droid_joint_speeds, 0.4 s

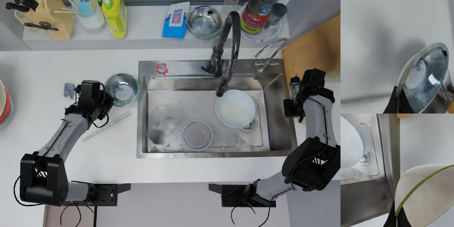R joints -23 106 79 -57 16 -24, 320 -493 299, 0 -29 -96, 0 -96 29, 3. L joints -7 93 53 -22 6 -62, 369 246 273, 45 -17 -88, 69 -56 46, 4. Camera 72 0 1239, 25 0 -97, 1 -100 0

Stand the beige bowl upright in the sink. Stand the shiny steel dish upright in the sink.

[0.00, 0.00, 0.00, 0.00, 0.00, 0.00, 1.00, -0.01, 0.00, -0.01, 0.01, 0.00, -0.01, 1.00]
